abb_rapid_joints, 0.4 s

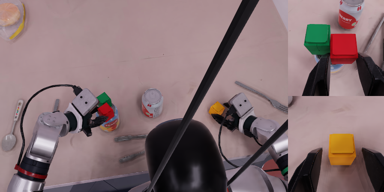R joints 11 -57 -6 -15 45 22 27, 277 -229 34, 75 42 -51, 49 -87 -1, 53. L joints -29 72 -6 -19 -50 48 -48, 293 132 127, 37 -69 -62, -87 -49 3, 32. Camera -105 94 906, 48 -10 -87, -20 -98 0
T_ROB_R: MoveAbsJ [11.1,-57.1,-6.4,-15.0,44.6,21.7,27.1], vmax, fine, tool0;
T_ROB_R: g_MoveTo 52.9;
T_ROB_L: MoveAbsJ [-28.8,72.1,-6.4,-19.1,-50.0,48.2,-47.6], vmax, fine, tool0;
T_ROB_L: g_MoveTo 32.1;

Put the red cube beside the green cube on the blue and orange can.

T_ROB_R: MoveAbsJ [9.3,-56.0,-4.1,-13.7,43.2,21.2,26.7], vmax, fine, tool0;
T_ROB_R: g_MoveTo 50.3;
T_ROB_L: MoveAbsJ [-29.0,71.6,-7.1,-19.9,-49.7,48.5,-46.3], vmax, fine, tool0;
T_ROB_L: g_MoveTo 47.6;
